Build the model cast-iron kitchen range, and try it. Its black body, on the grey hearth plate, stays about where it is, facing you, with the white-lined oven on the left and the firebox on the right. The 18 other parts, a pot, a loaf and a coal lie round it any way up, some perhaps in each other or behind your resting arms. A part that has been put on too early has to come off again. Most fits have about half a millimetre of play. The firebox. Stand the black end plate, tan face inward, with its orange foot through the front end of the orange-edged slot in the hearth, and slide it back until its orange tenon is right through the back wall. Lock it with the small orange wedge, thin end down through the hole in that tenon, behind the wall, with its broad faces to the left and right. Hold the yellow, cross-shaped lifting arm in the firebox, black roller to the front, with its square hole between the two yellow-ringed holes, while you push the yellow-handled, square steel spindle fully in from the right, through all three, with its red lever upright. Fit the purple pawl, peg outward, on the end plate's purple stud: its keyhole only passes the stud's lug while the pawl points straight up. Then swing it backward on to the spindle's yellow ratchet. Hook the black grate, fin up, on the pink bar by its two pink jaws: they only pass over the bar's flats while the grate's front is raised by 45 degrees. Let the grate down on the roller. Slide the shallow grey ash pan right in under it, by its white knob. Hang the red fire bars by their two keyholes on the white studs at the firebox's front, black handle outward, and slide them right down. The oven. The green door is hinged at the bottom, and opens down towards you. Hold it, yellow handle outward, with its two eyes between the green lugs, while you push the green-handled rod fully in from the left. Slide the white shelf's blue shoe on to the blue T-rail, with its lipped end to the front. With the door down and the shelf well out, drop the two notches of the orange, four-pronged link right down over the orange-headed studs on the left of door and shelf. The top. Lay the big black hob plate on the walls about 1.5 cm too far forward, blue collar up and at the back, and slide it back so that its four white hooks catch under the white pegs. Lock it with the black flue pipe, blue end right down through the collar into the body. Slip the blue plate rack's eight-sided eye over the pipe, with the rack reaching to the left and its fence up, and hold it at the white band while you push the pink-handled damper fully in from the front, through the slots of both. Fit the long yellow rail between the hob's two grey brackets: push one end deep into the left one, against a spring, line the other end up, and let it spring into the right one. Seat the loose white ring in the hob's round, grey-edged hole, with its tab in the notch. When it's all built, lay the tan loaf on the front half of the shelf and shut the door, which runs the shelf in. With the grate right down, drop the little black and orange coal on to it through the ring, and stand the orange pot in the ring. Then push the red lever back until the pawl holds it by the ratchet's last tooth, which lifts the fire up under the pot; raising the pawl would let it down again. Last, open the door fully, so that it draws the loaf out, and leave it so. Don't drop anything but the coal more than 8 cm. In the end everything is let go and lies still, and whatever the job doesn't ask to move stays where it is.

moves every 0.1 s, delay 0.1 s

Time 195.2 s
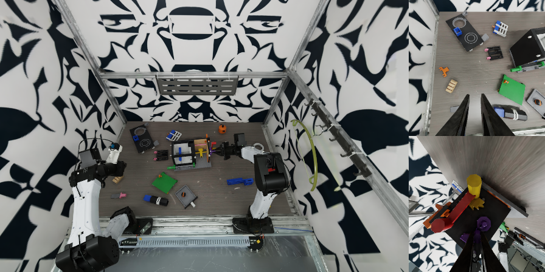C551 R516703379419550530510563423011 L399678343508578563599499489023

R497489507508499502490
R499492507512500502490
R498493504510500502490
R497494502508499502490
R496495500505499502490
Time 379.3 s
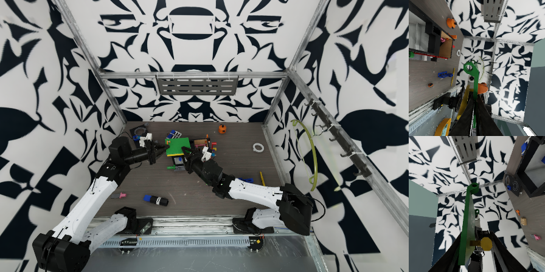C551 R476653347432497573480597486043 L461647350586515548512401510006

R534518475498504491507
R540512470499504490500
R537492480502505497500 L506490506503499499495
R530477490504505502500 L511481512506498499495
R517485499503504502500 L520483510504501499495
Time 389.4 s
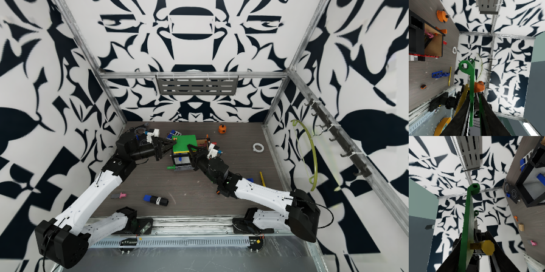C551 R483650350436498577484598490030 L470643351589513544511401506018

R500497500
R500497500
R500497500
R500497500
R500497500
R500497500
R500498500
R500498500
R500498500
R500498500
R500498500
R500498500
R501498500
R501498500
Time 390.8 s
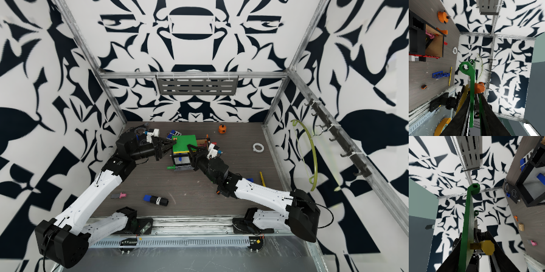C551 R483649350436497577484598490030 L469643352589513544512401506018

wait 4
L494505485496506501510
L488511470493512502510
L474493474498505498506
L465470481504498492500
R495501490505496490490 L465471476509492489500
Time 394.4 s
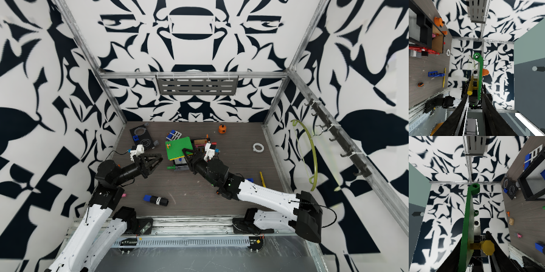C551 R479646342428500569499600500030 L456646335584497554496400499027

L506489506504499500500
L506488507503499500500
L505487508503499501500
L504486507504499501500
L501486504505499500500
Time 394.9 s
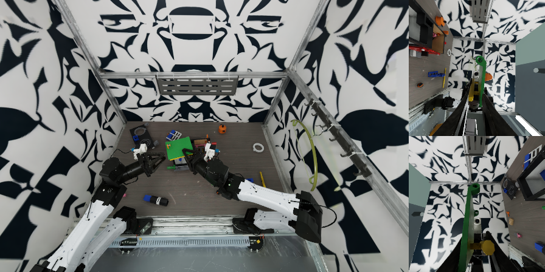C551 R479647342428500569500600499030 L458646338584498554497400501027

L500487502505499500500
L499488501505500500500
L500489501504500500500
L500489500504500500500
L500490500504500500500
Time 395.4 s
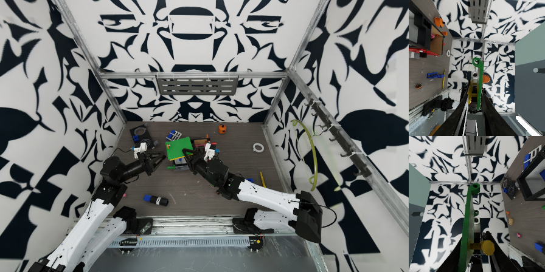C551 R479647342428500569500600499030 L459645338584497554497400500027

L500492500503500501500
L500496500
hold
L500503500
L500504500
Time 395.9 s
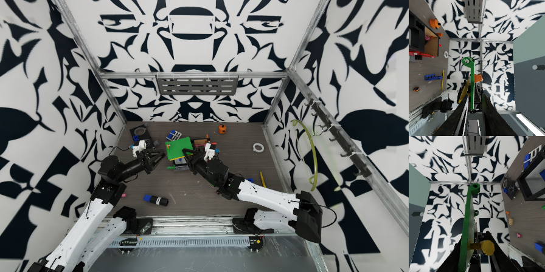C551 R479647342428500569500600499030 L459642338584495554497400495027

L500504501
L500504501
L500504500
L500502500
hold
hold
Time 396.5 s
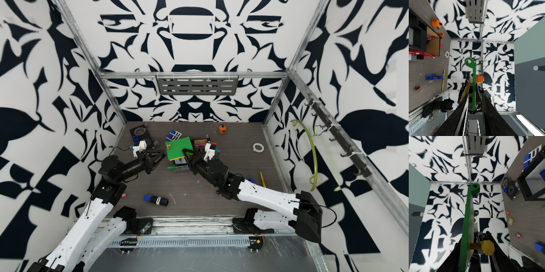C551 R479647342428500569500600499030 L459643339584496554498400497027

hold
L502498504501499499500
L505496508502497499500
L505496508502497499500
L506495507503498499500
L505493506503499498500
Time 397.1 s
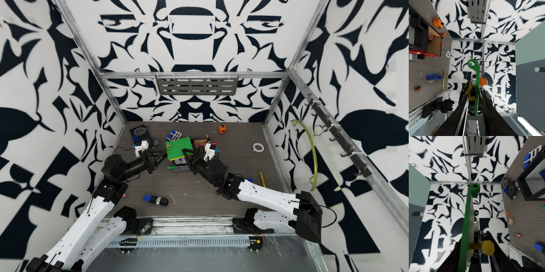C551 R479647342428500569500600499030 L460644340584498555498400499027

L507492505503500498500
L508493505
L508492504
L508491504503500498500
L506490503503500498500
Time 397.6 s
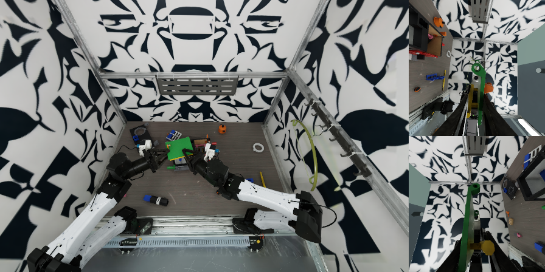C551 R479647342428500569500600499030 L464646342584499554499400500027

L503490502503500498500
L500491501503499498500
L500491501503499498500
L500491501503499498500
L500491501503499498500
L500492501
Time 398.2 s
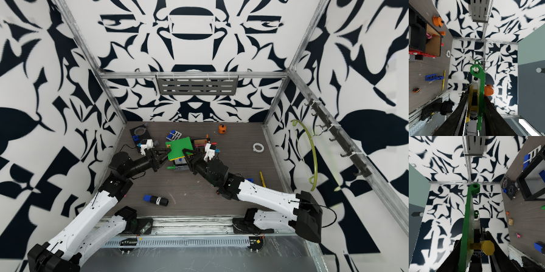C551 R479647342428500569500600499030 L465645343584498554498400500027

L500494500
L500497500
hold
hold
hold
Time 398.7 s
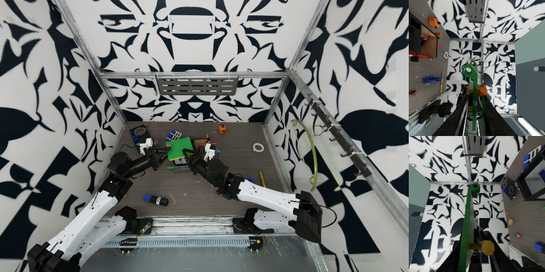C551 R479647342428500569500600499030 L465643343584496554497400497027

L500501500499500501473
L500501500499500501473
L500501500499500501489
L500502500499500501495
L500502500500500501495
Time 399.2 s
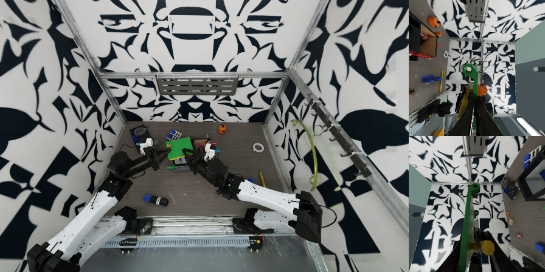C551 R479647342428500570499600499030 L465643343584496554497400498006

L500502500500500501495
L500502500
L500502500
L500502500
L500502500
L500502500
L500502500
L500502500
L500502500
L500502500
L500502500
L500502500
L500502500
L500502500
L500502500
L500502500
L500502500
L500502500
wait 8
R500500500500500500514
R500501500500500500512
R500501500500500500511
L500498500498500497495
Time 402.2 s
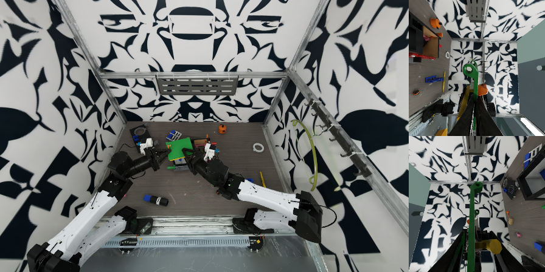C551 R478647342427501569500600499041 L465644343584498554500400496006

R501499502 L500498501497500497495
R501499502 L500498501497499496495
R501499502 L500497501497500497495
R501498502 L500497501498500497495
R501499502 L500497500
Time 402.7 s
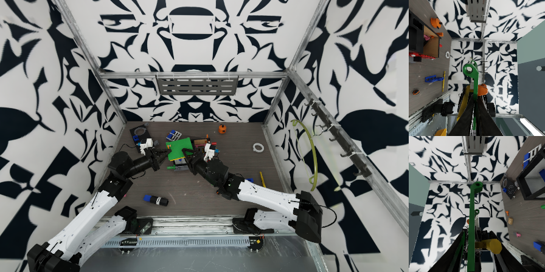C551 R478647342427501569500600499041 L465644343584498554499400497006

R501499502 L500496500
L500496500
L500497500
L500497499
L500498499
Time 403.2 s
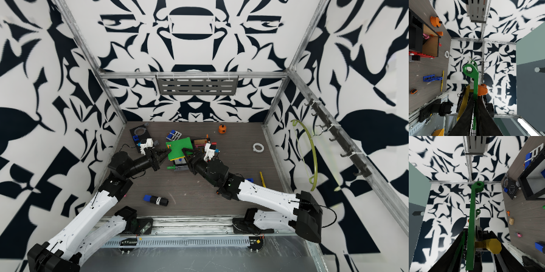C551 R478647342427500569499600500041 L465644343584497554497400499006

R500502500
R500502500
R500502500
R500502500
R500502500
R500502500
R500502500
R500502500
R500502500
hold
R500502500
R500502500
R500502500
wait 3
R500502500
R509509493497500497511 L488510500494495502495
R519516485495501494511 L476522500488491504495
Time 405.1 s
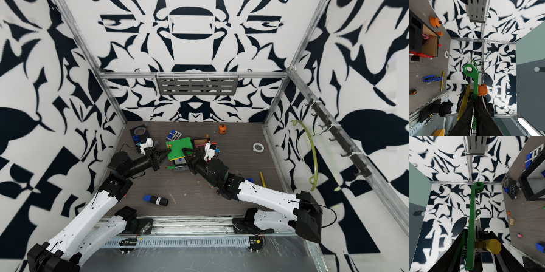C551 R478646342428499569499600500043 L465644343584497554497400498006

R514500462497487504507 L461530501488484503495
R504479445500473516500 L452536504490478502495
R490500469497474513500 L466540505491483502495
R479526496493479506500 L482538505491489501495
R477546518490488497500 L494524504493496501495
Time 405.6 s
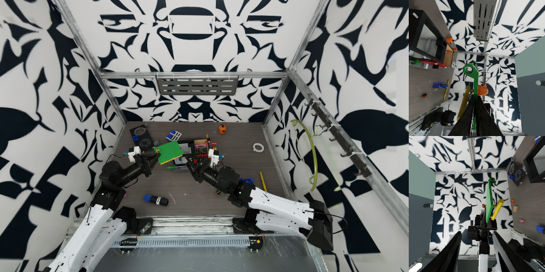C551 R482645331417494556491600497052 L451652342572502569499400504006

R480553526489495492500 L497516505494497500495
R488530512493496496500 L498504503497498500495
R495503503499497502500 L498502503
R499491499501497504500 L499502502
R500491500501498504500 L499502502
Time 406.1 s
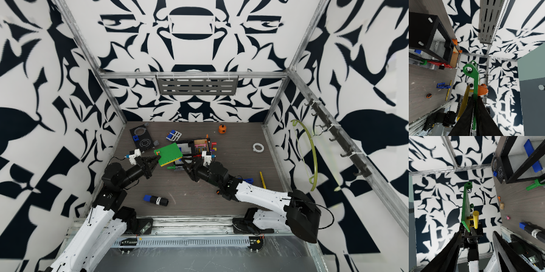C551 R476663337415508552501599485052 L450657342570505571500400507006

R500494500500498503500 L499502502
R500495501 L500502501
R500496501
R500497500
L500498500
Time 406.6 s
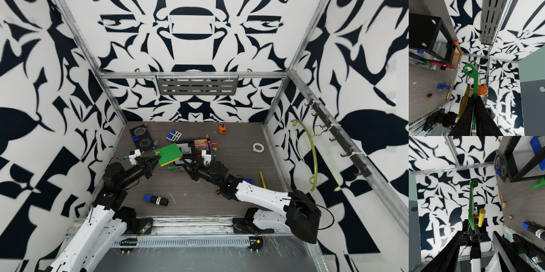C551 R476661337414506551498599486052 L450658343570506571500400509006

L500498500
L500497500
L500497500
L500497500
L500497500
L500497500
L500497500
L500497500
L500498500
hold
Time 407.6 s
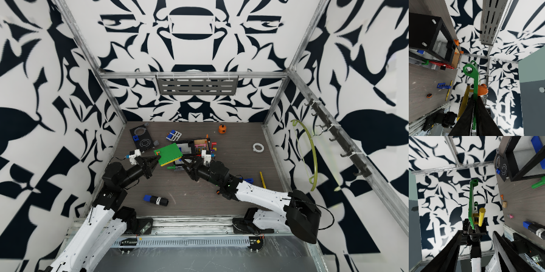C551 R476661337414506550498599485052 L450658343570507572500400510006

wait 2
R494500503
R489500504501500500500
R486500505
R488498504
R490494504502499502500
R490493503502499502500
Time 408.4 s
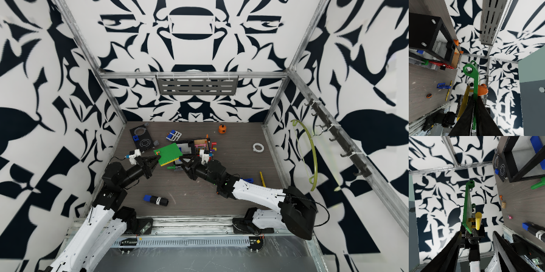C551 R473663339414507550499599485052 L450658343570506572499400509006

R489494504502499502500
R488496504
R488496504
R490496502
R493495501
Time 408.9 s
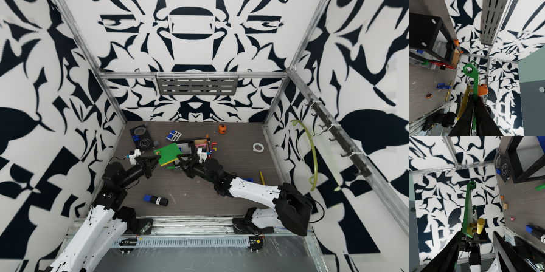C551 R470662341414506550498599485052 L450657343570506572499400509006

R494496499
R495496499
R495497499
R495497499
R496498498
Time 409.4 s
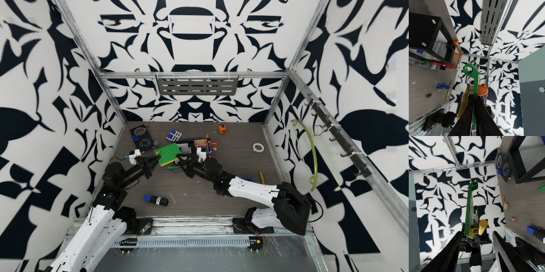C551 R470662341414505550498599486052 L450657343570506572499400509006

R497499498
R498499498
hold
hold
hold
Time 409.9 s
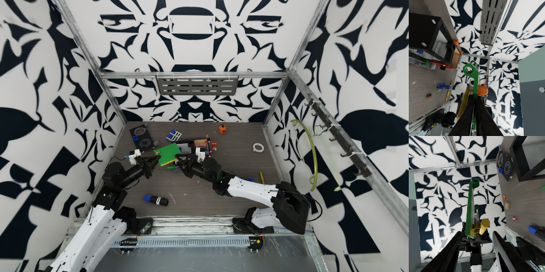C551 R469661341413504549497599486052 L450657343570506572499400509006

hold
R497500503501500500500
R494499506501501501500
R494499505
R495499504
R495498504
R494498504501500500500
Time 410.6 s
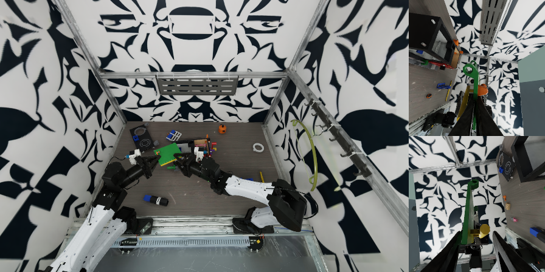C551 R467661342413504549497599486052 L450657343570506572499400509006

R493500504
R493501504
R494502503
R496501502
hold
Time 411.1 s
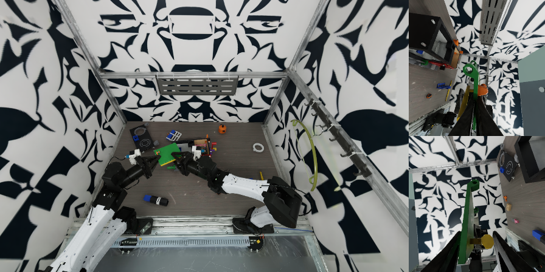C551 R464662344413504549497599487052 L450657343570506572499400509006

hold
hold
hold
hold
R500501501500500500460
R500501501500500500460
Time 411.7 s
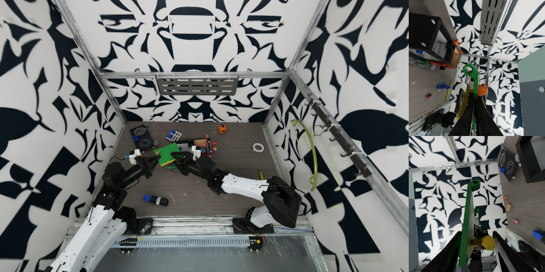C551 R463661344413504549497599487043 L450657343570506572499400509006

R500501501500500500466
R500501500500500500471
R501501501500500500471
R501500500500500500471
R500500500
R500501500
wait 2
L500500500500500500514
L500500500500500500512
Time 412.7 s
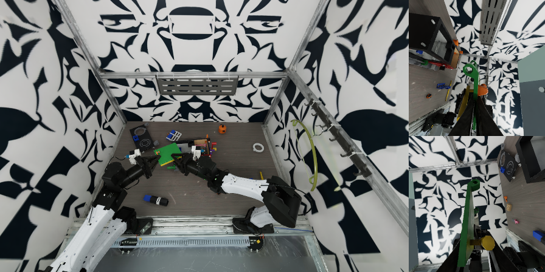C551 R463661344413504549497599487030 L450657343569506572499400509007

L500501500500500500510
R501498500
R501497500 L500502500
R501497499 L500502500
R501497500 L500502500
R501497500 L500502500
R501498500 L500502500
R501498499 L500502500
R501498499 L500502500
R501498500 L500502500
R501498500 L500502500
R501498499 L500502500
R501498499 L500502500
R501498499 L500502500
R501498500 L500502500
hold
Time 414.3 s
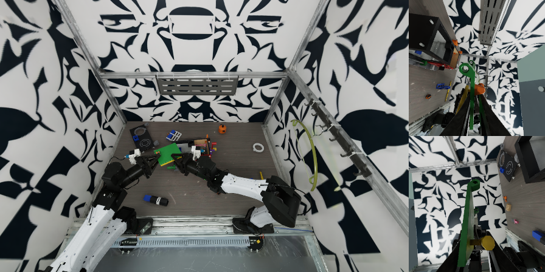C551 R463662344413504549497599487030 L450657343569505572499400508018

hold
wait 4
R504495501506502493490 L500509484495507500500
R509489502512504487490 L500517468490514501500
R513464499518505490490 L494505462495515499500
R515439496523506496490 L492488461503514497500
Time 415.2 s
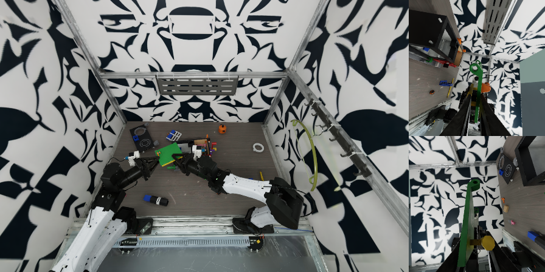C551 R465661343414507550503600493030 L448659340572509569500401513018

R509431498520505503490 L485461471516505497500
R500440498515503505490 L480438481527498497500
R495470500507501501490 L485437488529494498500
R494495502 L491441492527494500500
R494507502499501496490 L507457490519502501500
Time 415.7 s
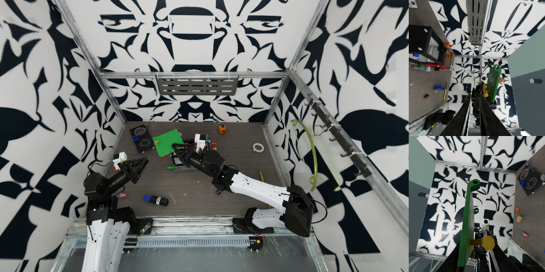C551 R468637342416490553498599514030 L439647334568493573496400493018

R494508502499501497490 L516468490512508500500
R495506502 L515477491508507500500
R494505501 L508482495505503499500
R495504501 L501484498504500499500
R496503501 L499484498504499500500
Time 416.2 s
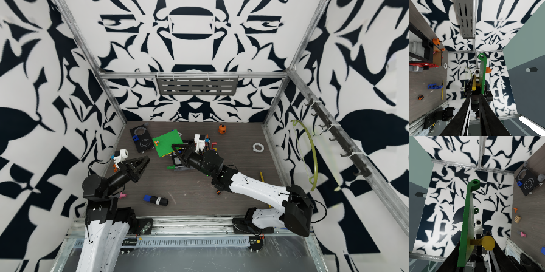C551 R468639343416492554500599514030 L443642331573486567496401484018

L500484498504499500500
R500498501 L500485498504500500500
R500498500 L499490499503500500500
L500495500
L501498499
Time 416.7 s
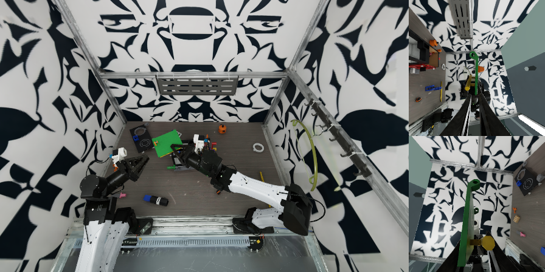C551 R467639343416493554500599514030 L443638331573484567496402481018

L501498499
hold
hold
hold
hold
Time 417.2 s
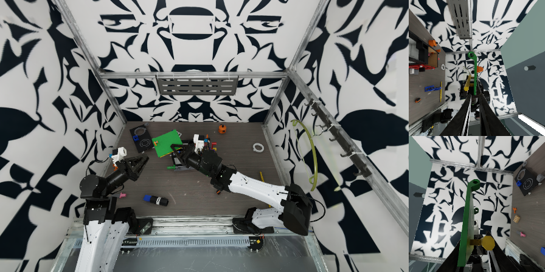C551 R467639343416493554500599514030 L443638331573484567496402481018

hold
L504500505500500500510
L507499509499500500510
L508498512499500501506
L503498511501497501500
L500498510502496502500
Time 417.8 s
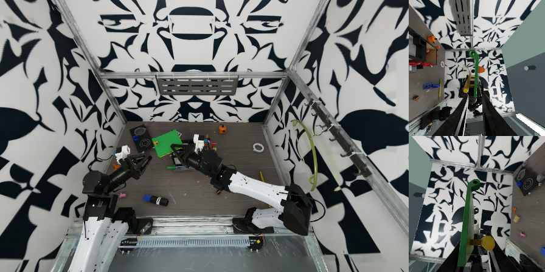C551 R467639343416493554500599514030 L446638333575485564494401484027

L501498509502496502500
L502497509502497502500
L503498510502497502500
L503498510502497502500
L502498507503497502500
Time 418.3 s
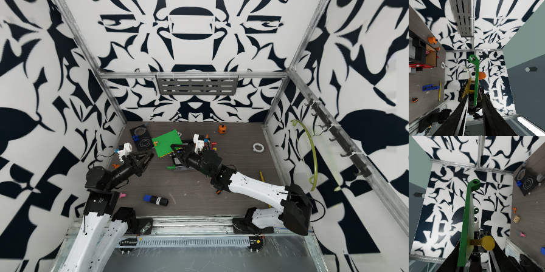C551 R467639343416493554500599514030 L448638336575487565495401485027

L499497505503497502500
L498497502503497502500
L498497501503498502500
L498498501503498501500
L498500502502498501500
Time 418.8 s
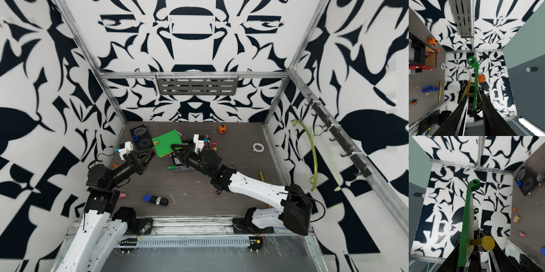C551 R467639343416493554500599514030 L448637337574487566496401484027

L499500501
hold
hold
hold
hold
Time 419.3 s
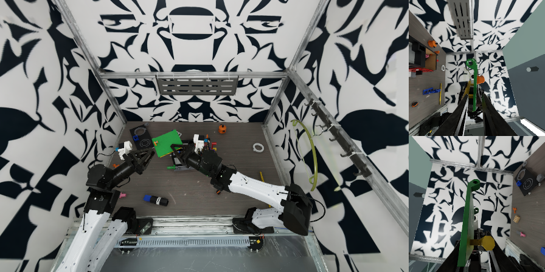C551 R467639343416493554500599514030 L448637337573486567497402482027

L502499504501499500500
L503497508502497500500
L503497509502497500500
L504498510501498500500
L504498509
